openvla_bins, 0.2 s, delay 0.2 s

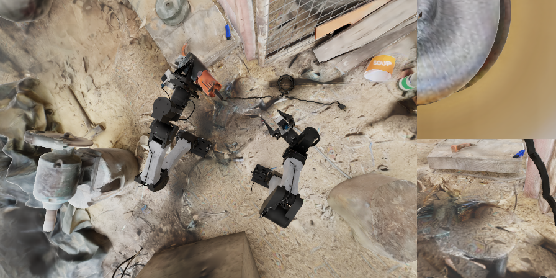R 292 -98 938, -56 -74 37, 75 -65 -16, 74. L -43 -243 696, 46 -89 -4, -46 -20 -86, 55. Camera 1118, -21 2 -98

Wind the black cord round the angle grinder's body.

128 128 128 128 128 128 198 128 127 129 129 128 128 36
